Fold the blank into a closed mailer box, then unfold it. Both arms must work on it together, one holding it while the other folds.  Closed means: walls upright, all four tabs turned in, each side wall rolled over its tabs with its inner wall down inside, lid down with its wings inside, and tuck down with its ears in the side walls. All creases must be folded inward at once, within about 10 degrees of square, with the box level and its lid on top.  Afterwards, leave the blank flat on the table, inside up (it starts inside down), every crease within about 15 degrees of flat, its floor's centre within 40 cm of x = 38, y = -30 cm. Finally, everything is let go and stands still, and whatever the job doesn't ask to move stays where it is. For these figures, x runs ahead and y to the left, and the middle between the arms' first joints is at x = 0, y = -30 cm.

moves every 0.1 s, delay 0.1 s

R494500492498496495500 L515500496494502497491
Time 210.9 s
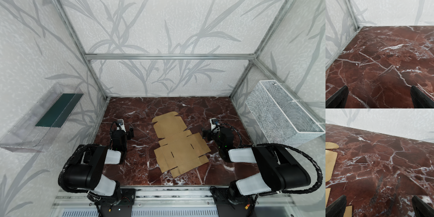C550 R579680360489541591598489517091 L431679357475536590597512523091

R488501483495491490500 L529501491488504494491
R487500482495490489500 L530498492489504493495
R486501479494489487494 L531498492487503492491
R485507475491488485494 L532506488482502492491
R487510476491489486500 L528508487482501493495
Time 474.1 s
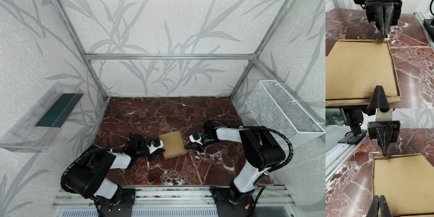C550 R533679321408532478479506598000 L502682318591536518520498402000

R500502510507501498500 L501495501
R500502510507501498500 L501495501
R499502511507501498500 L501492501
R499502511507501499500 L501490501
R499502512507501499500 L501489500501499499500
R499502513507501499500 L501490500
R499502513507501499500 L503495500
R499502513507500499500 L505498501
R499501513507500499500 L507500502
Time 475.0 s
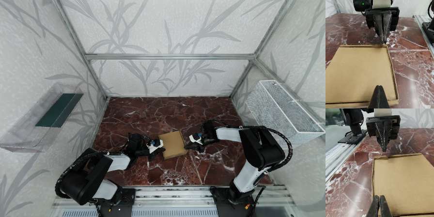C550 R533680321408532478479506598000 L503678318592534518520500402000

R499501513507500499500 L507500505
R499504511507501498500 L505504507500497501500
R499507511507501498500 L503506509501497501500
R500510511507501497500 L501507509501497501500
R501512511507501497500 L500507508502497501500
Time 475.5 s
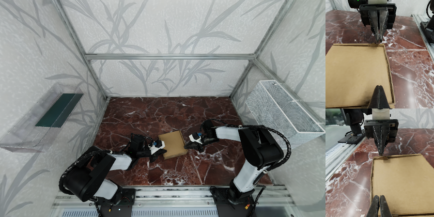C550 R532680322408532478478506597000 L505681317592536516519497402000

R501512511507501496500 L500507507502497501500
R501512512508501497500 L500508507501497502500
R500510512508501497500 L499507505501497502500
R500509512508501497500 L499505504501498501500
R500507512508501498500 L499504504
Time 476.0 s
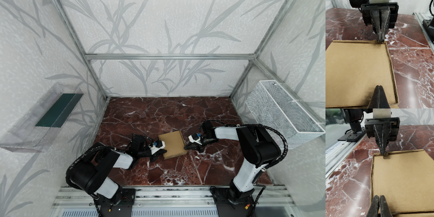C550 R533682321409534477478508597000 L505683318592536517520497402000

R500506512508502498500 L497505503
R500506512508501498500 L496504502
R500506511508501498500 L494504501
R500506510507501498500 L494504500
R500506510507501498500 L494504501
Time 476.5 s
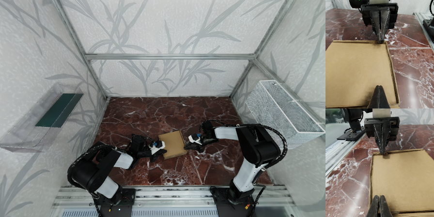C550 R533683322409534477478507597000 L505683318592536518520497402000

R500506510507501498500 L495503501
R500505511507501498500 L496502501
R500505511507502498500 L497502501
R500505511508502498500 L497502501
R500505511508501498500 L497502501
R500505510507501498500 L497502501
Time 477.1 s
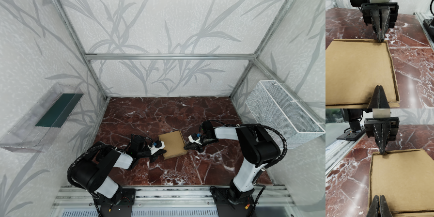C550 R533683322409534477478506597000 L504684318592536518520497402000

R500505510507501498500 L497502501
R500505510507501498500 L497502501
R500505510507502498500 L498502500
R500505510507501498500 L499502500
R500505510507501498500
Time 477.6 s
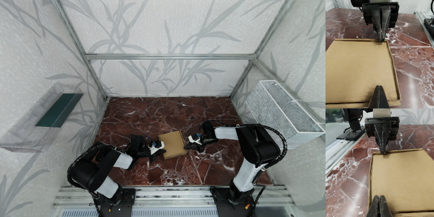C550 R533683322409534478478506597000 L504684318592536518520498402000

R500504510506501498500
R500504510506501498500
R500504510506501498500
R500504510506501498500
R500504510506501498500
R500504510507501498500
R500503510506501499500
R500502508505501499500
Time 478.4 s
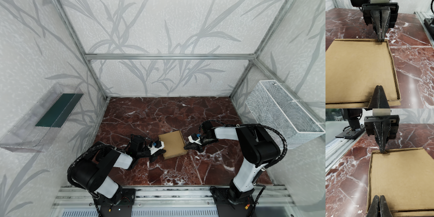C550 R533684322409535478478505598000 L504684318592536518520498402000

R500502508505501500500
R499502507505501500500
R499502507504501499500
R499502506504501499500
R500502505503501499500
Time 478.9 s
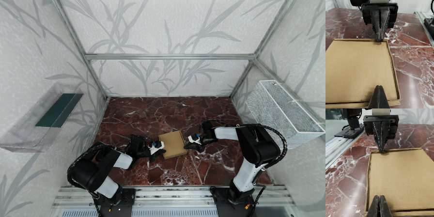C550 R533684323409536479478503598000 L504684318591536518520498402000

R500502506503501499500
R500498506503501500500 L499496500
R499494505503501500500 L499492500
R498490505503500501500 L500488501500499500500
R498487505503500501500 L500484502
R498483506504500502500 L501480504503499499500
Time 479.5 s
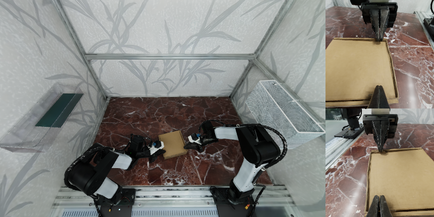C550 R533684323409536479479504598000 L503684317591537518521497402000

R497481506504500502500 L502479505503499498500
R496482510505500503500 L504482506502499504500
R495485514505500503500 L505485507500499510500
R495488517504500502500 L507486509499500515500
R495491517503500502500 L507490506498500518500
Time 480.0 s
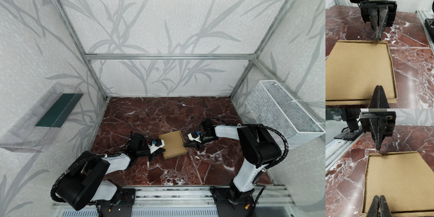C550 R532680325409536479479503598000 L504679318589541519522498402000

R495495517 L504497502496500521500
R495498516 L501501499495500522500
R495497516 L500499499495500522500
R495496516 L500496500496499521500
R494496516 L501496500496499521500
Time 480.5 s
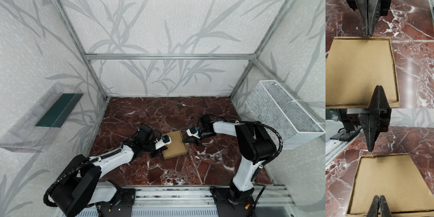C550 R531679331409536479479502598000 L506677320577562516521498402000

R495497516 L500498500496499522500
R496499512 L500499500496500522500
R497501507 L499498500496500522500
R498503503 L499499500497500516500
R498503503 L499501499499499510500
